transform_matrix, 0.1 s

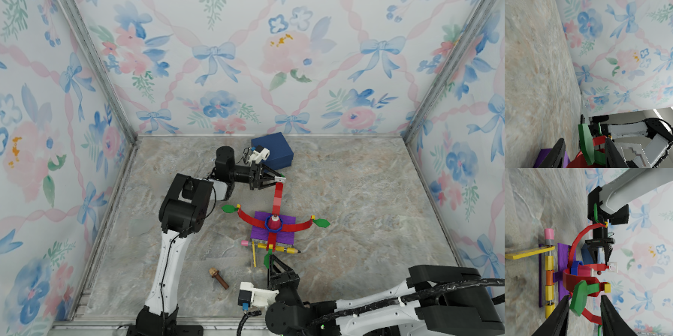R 160 21 127, 92 31 -23, 26 -6 96, 30. L 447 -8 109, -16 -99 0, -17 3 98, 38. Camera -119 70 881, 62 0 -78, 0 -100 0
right matrix: -0.288 0.256 0.923 0.160 0.948 -0.061 0.313 0.021 0.136 0.965 -0.225 0.127; gripper: 0.030
left matrix: 0.972 -0.172 -0.160 0.447 -0.157 0.030 -0.987 -0.008 0.174 0.985 0.002 0.109; gripper: 0.038

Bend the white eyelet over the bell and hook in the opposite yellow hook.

right matrix: -0.322 0.266 0.909 0.164 0.938 -0.038 0.343 0.028 0.126 0.963 -0.238 0.122
left matrix: 0.978 -0.147 -0.151 0.449 -0.148 0.029 -0.989 -0.014 0.149 0.989 0.006 0.111
